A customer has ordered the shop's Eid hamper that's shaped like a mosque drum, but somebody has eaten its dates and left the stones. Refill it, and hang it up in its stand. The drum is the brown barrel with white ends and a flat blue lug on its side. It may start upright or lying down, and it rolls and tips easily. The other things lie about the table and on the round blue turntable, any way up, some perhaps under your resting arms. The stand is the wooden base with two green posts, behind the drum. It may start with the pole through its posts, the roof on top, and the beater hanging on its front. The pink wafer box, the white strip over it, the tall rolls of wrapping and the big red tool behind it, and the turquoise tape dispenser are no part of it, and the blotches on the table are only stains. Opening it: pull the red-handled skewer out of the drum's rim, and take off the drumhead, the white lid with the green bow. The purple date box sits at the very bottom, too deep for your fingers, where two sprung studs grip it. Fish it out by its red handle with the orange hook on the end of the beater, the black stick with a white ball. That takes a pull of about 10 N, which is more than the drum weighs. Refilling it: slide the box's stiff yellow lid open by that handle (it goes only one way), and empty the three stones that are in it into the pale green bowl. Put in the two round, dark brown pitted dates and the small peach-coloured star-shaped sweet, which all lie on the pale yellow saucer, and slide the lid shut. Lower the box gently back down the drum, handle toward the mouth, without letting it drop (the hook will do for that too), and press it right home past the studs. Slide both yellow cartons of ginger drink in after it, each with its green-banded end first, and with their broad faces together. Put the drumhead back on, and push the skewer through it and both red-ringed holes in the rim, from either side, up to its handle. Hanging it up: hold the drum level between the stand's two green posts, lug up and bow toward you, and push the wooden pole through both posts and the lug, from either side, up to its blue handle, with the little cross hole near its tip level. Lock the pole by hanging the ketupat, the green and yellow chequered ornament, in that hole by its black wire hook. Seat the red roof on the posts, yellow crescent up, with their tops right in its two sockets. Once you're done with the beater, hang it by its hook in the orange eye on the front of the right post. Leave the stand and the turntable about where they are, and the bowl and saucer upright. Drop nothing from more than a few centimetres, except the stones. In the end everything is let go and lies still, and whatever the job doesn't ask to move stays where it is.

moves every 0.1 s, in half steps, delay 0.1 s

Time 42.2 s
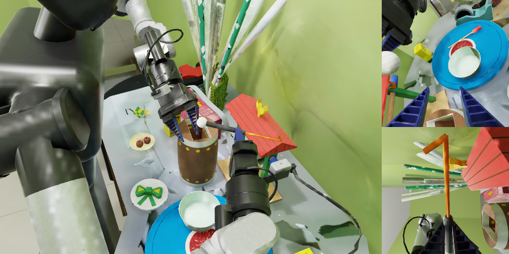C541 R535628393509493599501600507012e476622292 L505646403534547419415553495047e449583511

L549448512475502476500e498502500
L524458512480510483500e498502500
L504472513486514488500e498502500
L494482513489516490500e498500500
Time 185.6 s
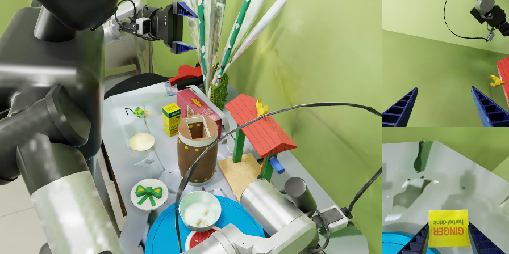C541 R577674333553582520535501406054e484614292 L509587446561482423495596474081e402622496

L501486518485486504500
L497496504
hold
hold
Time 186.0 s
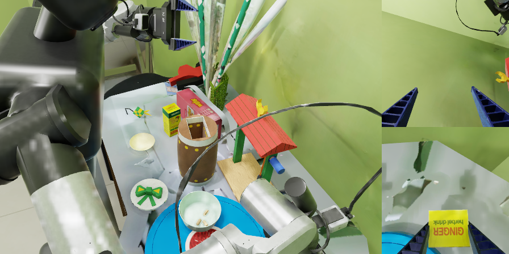C541 R577674333553582520535501406054e484614292 L509584449568478430495594466081e397623493

L504502503498498502500e499502496
L510512512489494506500e491506491
L521530522480486513500e483508481
L529548533471480520500e472510473
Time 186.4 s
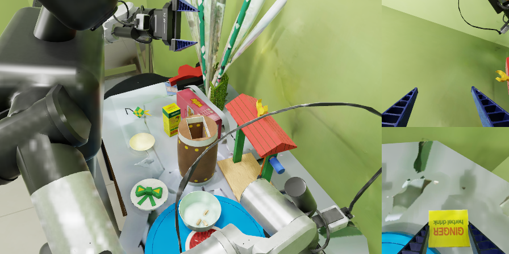C541 R577674333553582520535501406054e484614292 L511586451571477434493592460081e396624491

L532564542464474525500e467510464
L531584549457468530500e460510457
L524602554452464533500e456508448
L511618556450460537500e453506442
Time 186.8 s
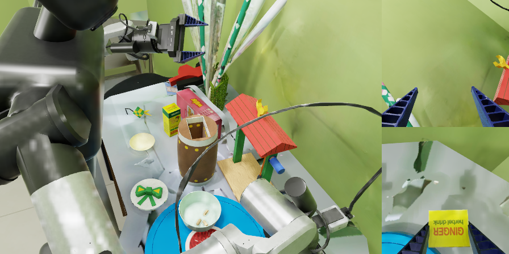C541 R577674333553582520535501406054e484614292 L517601461587476458489575434081e389626484

L495632558450456537500e449502437
L477640553450454537500e450496433
L460646546449452539500e452492432
L443642538452452537500e456488432
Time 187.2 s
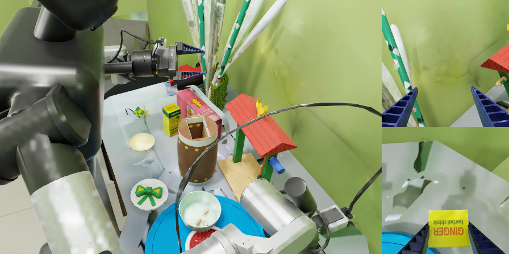C541 R577674333553582520535501406054e484614292 L515628473600493496500543410081e379626471

L431634525456452535500e460484433
L423624516460454532500e466484436
L418608505465460529500e471482439
L421592500472464526500e476482446
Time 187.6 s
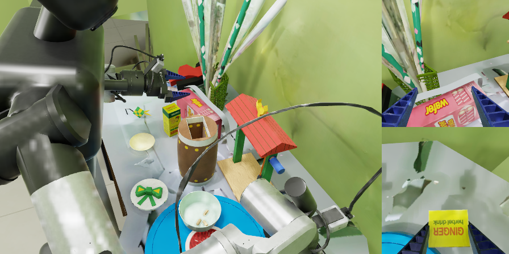C541 R577674333553582520535501406054e484614292 L503652479595518526522519404081e372623459

L432570495476470521500e483484457
L449548492483478516500e489488468
L469526493491488509500e493492481
L488510496495496503500e497498493
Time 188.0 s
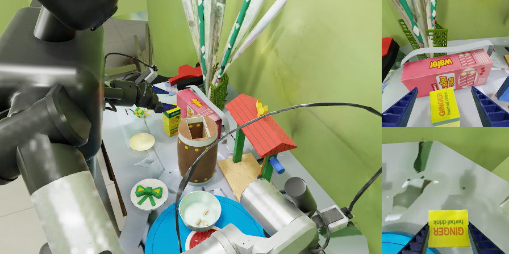C541 R577674333553582520535501406054e484614292 L488668479582539541542508409081e368620449

hold
hold
hold
hold
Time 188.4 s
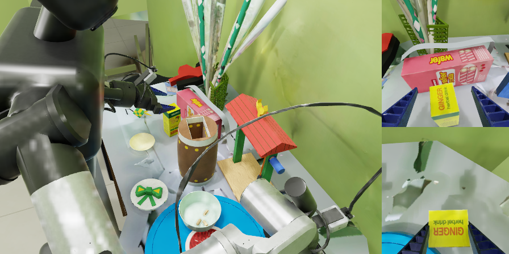C541 R577674333553582520535501406054e484614292 L487669479582540542543507410081e367620448

L486528498493490505500e503506482
L457580487477474515500e509514459
L451594476473474518500e511514457
L477550482484488510500e505506479
L495512493
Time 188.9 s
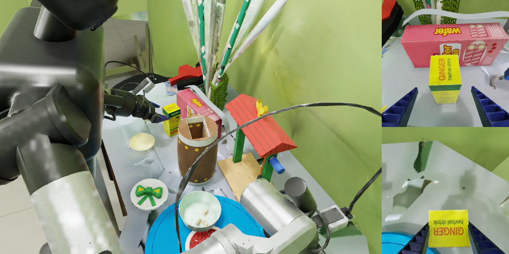C541 R577674333553582520535501406054e484614292 L480682476571552546555500416081e368621442

hold
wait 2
L506510503
L509518506
L513520508
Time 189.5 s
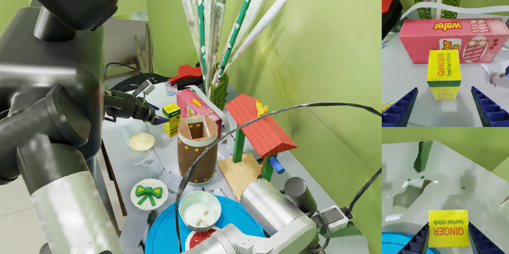C541 R577674333553582520535501406054e484614292 L480684476571553546555500416081e369622442

L515520508e516520539
L515518510e516522549
L517516509
L517514509
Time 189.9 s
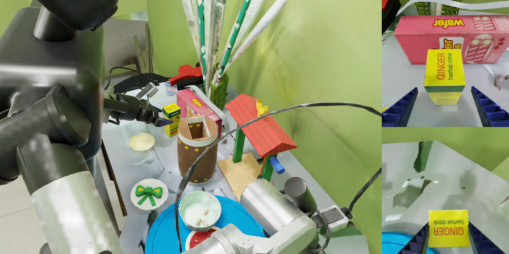C541 R577674333553582520535501406054e484614292 L483688478571553546555499417081e372626448

L518514511
L518512513e521518536
L516512513e520516540
L511506506
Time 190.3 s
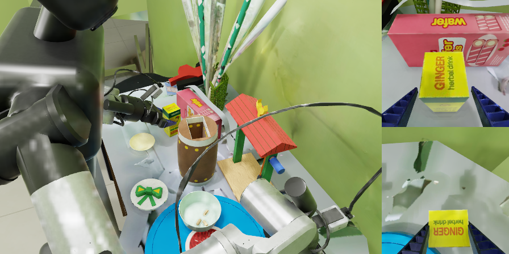C541 R577674333553582520535501406054e484614292 L486691480571553547556499417081e375629452

L504502501502500500460
L502500500502500500460
L502500500500500500460
L502500500500500500460
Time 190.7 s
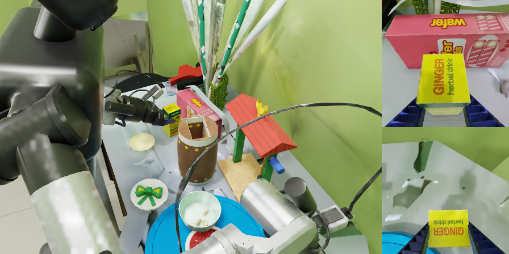C541 R577674333553582520535501406054e484614292 L487691481571553547555500417047e376630454

L502500500500500500460
L500500500500500500460
hold
L500480500
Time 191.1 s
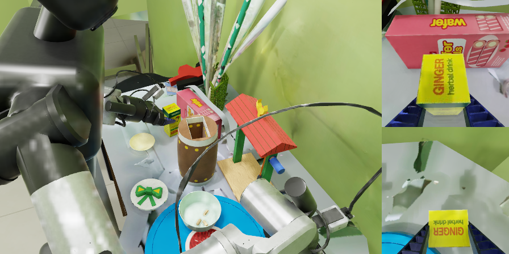C541 R577674333553582520535501406054e484614292 L487691481571553547555500417047e376630454

L500460500
L502448500e494488525
L502448500e494490523
L502468498
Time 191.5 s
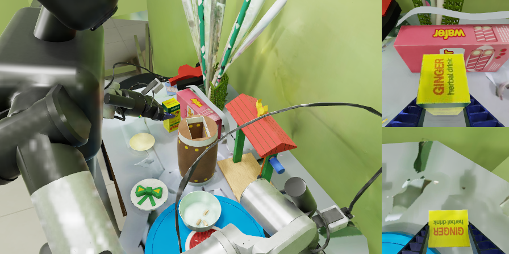C541 R577674333553582520535501406054e484614292 L487685481570553547556500417047e375628457

L502490500
hold
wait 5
R496486514502498498490e500500500
R486452548508490499490e504498503
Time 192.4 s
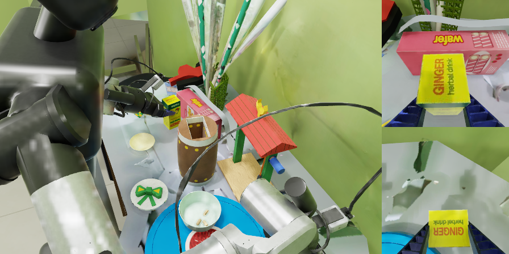C541 R577673333553582521535501406054e484614292 L487682481571553547555500417047e375627458

R469406590516478501490e513494506
R451364618518468499490e518492511
R428344620515458496490e522490514
R406344605509452491490e522488512
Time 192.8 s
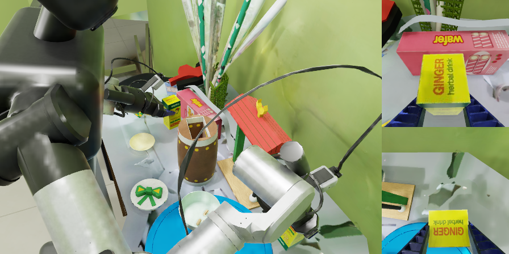C541 R568653352547580538551511415054e487613293 L487681481571553547555500417047e375627458

R395360576502452488490e518488511
R397388548496456485490e517490511
R417420525494466485490e513492508
R450456510493480491490e507496505
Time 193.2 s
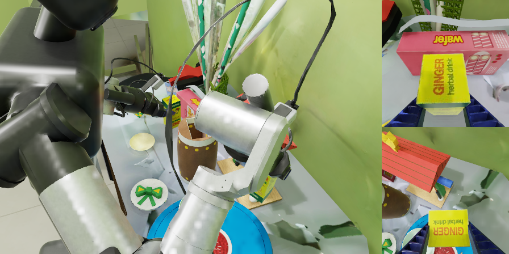C541 R547628366537577552576507435054e490611295 L487681481571553547555500417047e375628458

R481484503497492495490e506498503
R496496501
hold
hold
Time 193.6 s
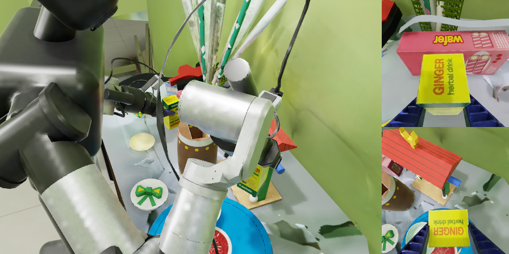C541 R543624367536577553580503440054e492610296 L487681481571553547555500417047e375628458

hold
R496500512500496500490e505498505
R487498544502482502490e520494517
R474494587503466505490e539486537
R461490617505454507490e553476551
R446488633503444507490e559464564
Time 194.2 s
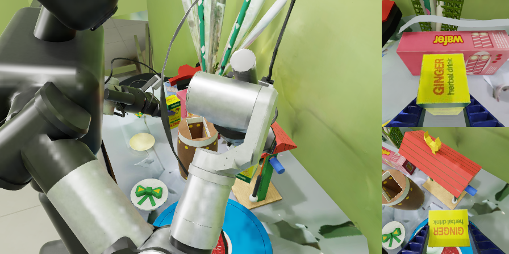C541 R540623376528576558587505451054e495609299 L487681481571553547555500417047e375628458

R436490636499442506490e561452573
R429492628495444505490e556444578
R428496610491446503490e548438579
R435500589490454500490e537438571
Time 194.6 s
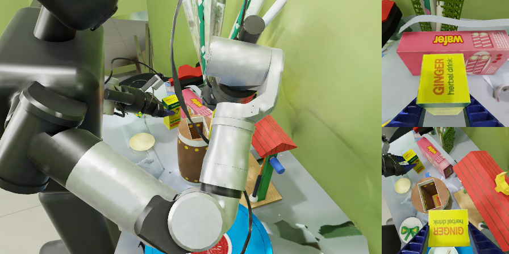C541 R527621404498577564599510490054e507600314 L487681481571553547555500417047e375628458

R447504566490464500490e527444561
R463506545490474498490e517454547
R482504525492486499490e509470530
R494502509e504488511
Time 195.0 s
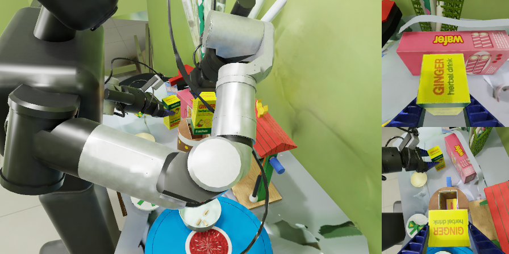C541 R515621419481581556598510518054e513589327 L487681481571553547555500417047e375628458

hold
hold
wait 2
R501510506
R502520512500500502490
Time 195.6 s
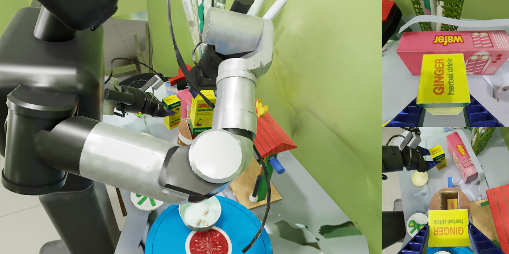C541 R514622420480582554597510520054e514588329 L487681481571553547555500417047e375628458

R498518510
R500518510499500504490
R502522514499500506490
R500518510
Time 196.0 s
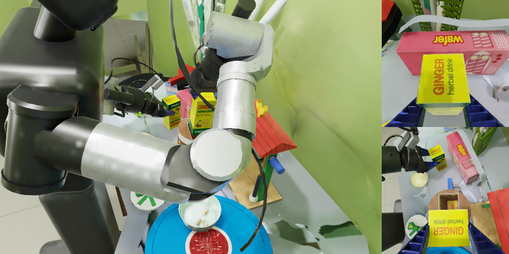C541 R514625423478581554597512520054e514589330 L487681481571553547555500417047e375628458

R505508505
R510502504
R498506500501500492490
R485510496503500484490
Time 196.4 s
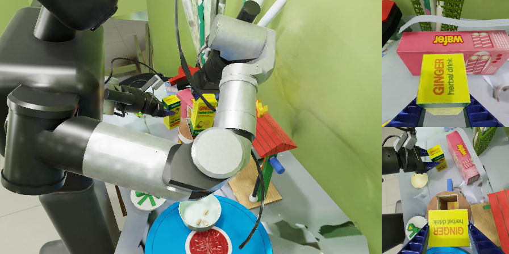C541 R515627424478581554597513520054e514590331 L487681481571553547555500417047e375628458

R477514492503500480490
R477516490503500480490
R486528488498498489490
R494542487494498499490
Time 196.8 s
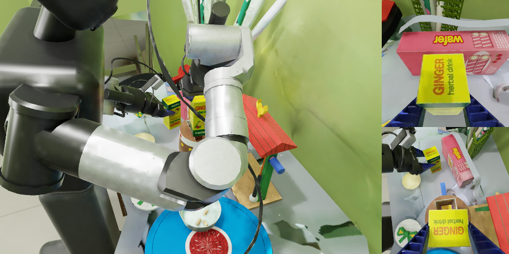C541 R512627425489581558598499520054e513591327 L487681481571553547555500417047e375628458

R497550483492500501490
R495554481489500502490
R500500500500500500490
R500500500
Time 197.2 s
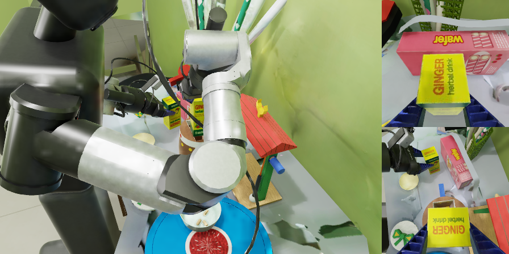C541 R512629425490580559598497520054e513593326 L487681481571553547555500417047e375628458

R500490500
R500492500
R500494500
hold
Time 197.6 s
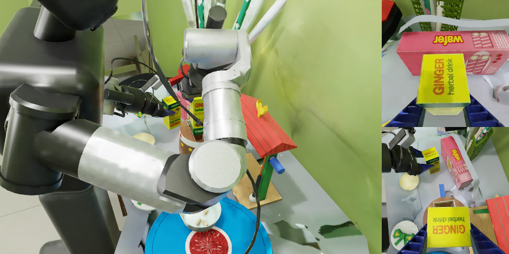C541 R512628425490580559598497520054e513592327 L487681481571553547555500417047e375628458

hold
R499498496500496502490
R497496493501490504490
R499494494502488502490
R497496491502490502490
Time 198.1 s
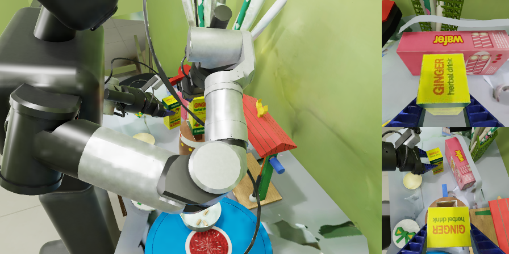C541 R511627425486579559597498525054e513592326 L487681481571553547555500417047e375628458

R497496491503490505490
R497498493502494502490
R495500495
R491500494
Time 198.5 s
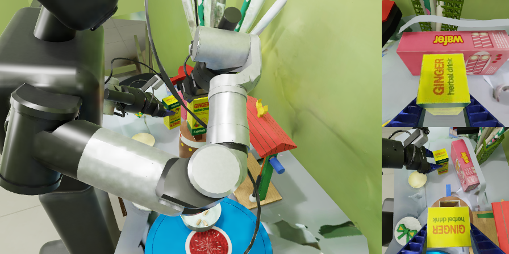C541 R511627424481578559595500531054e513593326 L487681481571553547555500417047e375628458

R493500495
R492500497500498502490
R490500496
R490502496
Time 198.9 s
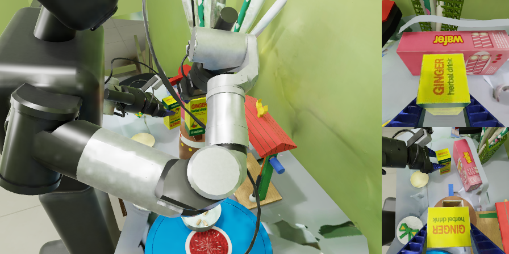C541 R509627423480578559595500532054e512593325 L487681481571553547555500417047e375628458

R490502496
R492502497
R492500497
R490500496
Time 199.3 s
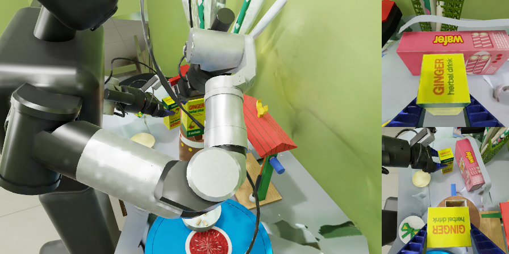C541 R507627422480578559595501532054e512593324 L487681481571553547555500417047e375628458

R490500496
R492500497
R492500497
R492500497
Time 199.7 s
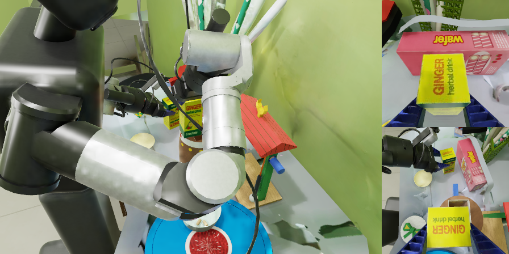C541 R505627421480578559595501532054e512594323 L487681481571553547555500417047e375628458

R492502497
R492504497
R490504496
R490504496
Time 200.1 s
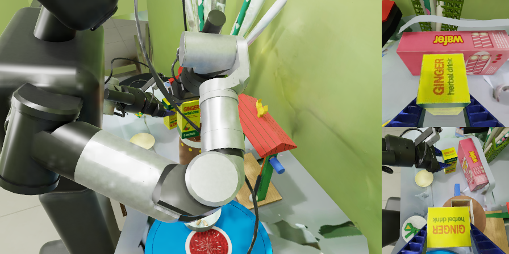C541 R503627421480578559595500532054e512594323 L487681481571553547555500417047e375628458

R496502497
R500506498
R500508500
R498510500
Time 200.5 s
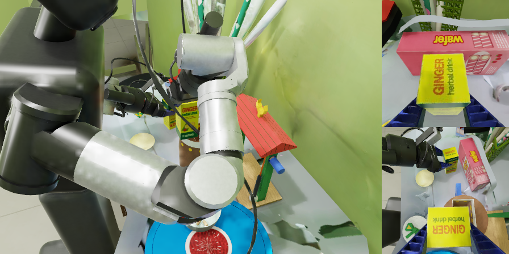C541 R502628420480578559595500532054e511595322 L487681481571553547555500417047e375628458

R498506500
R498504498
R500500500
hold
hold
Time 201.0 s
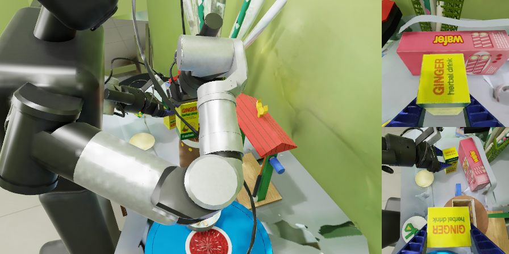C541 R502629421480578559595500532054e511595322 L487681481571553547555500417047e375628458

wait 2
R499500496504500499490
R497500493511500498490
R499500492513500496490
R499500494509498497490
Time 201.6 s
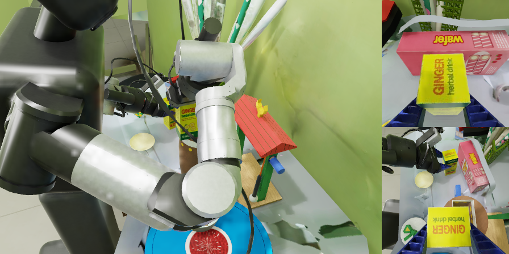C541 R502629420481576562595498532054e510596319 L487681481571553547555500417047e375628458

R499500496502500498514
R500500498500500500509
R502500500502500500507
hold
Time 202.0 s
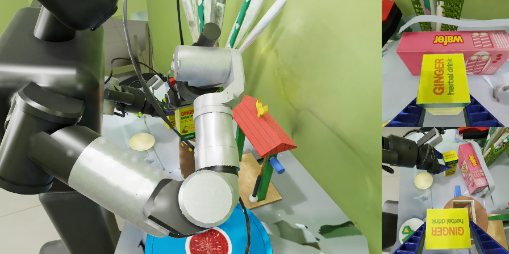C541 R502629419481574564594497533063e509598317 L487681481571553547555500417047e375628458

hold
hold
R500494500492500499500
R500490502486502498500
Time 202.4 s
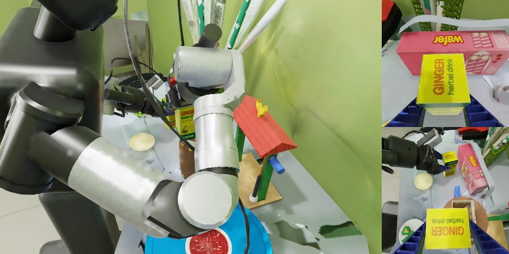C541 R502629419481574564595497532063e509598317 L487681481571553547555500417047e375628458

R499488504484502499500
R498492502482502499500
R500494502490500500500
hold
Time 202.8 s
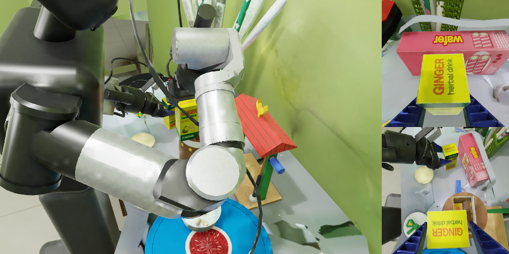C541 R502627420482581556595500531063e512592324 L487681481571553547555500417047e375628458

hold
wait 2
R496502497
R497502495498498498500
R497502495498500498460
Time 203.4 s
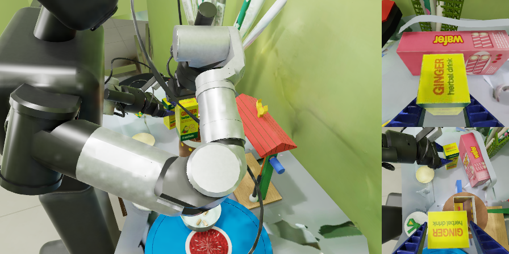C541 R502626419482581555595500532063e513591324 L487681481571553547555500417047e375628458

R500500498498500500460
R500500498500500500460
R500500500500500500460
R500500500500500500460
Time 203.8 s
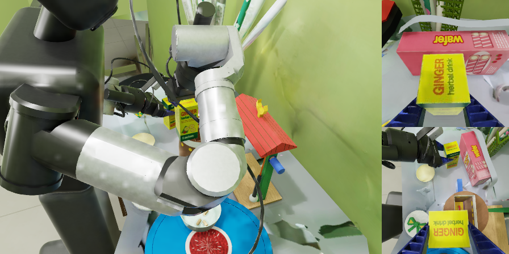C541 R501627419482582554595500532054e513591324 L487681481571553547555500417047e375628458

R508490503
R517478505
R523482510500500502490
R522492512499502506490
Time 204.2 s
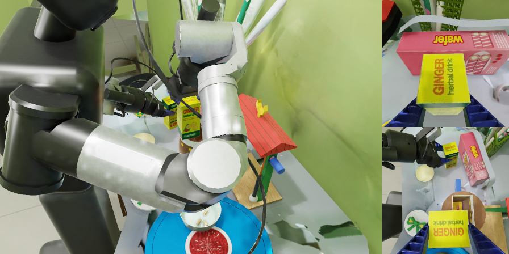C541 R503625419481582554595500532054e513590325 L487681481571553547555500417047e375628458

R513498508
R513500506499500504490
R515500506499500504490
R515500506497502504490
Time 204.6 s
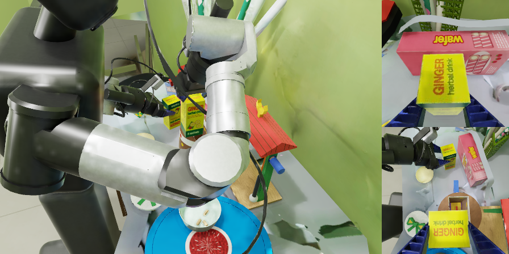C541 R507624421479582553595504532054e514589328 L487681481571553547555500417047e375628458

R513500508497500504490
R513500508
R513500506499500504490
R509500506
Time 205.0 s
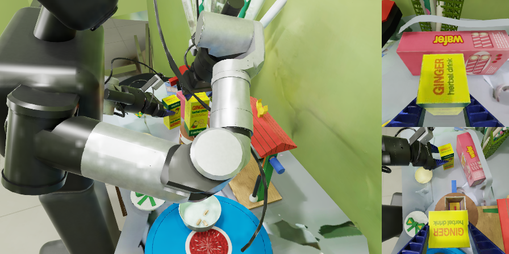C541 R509624422477582552595507532054e514589330 L487681481571553547555500417047e375628458

R509500506499502504490
R510500504
R510500504500500502490
R507500505499500504490
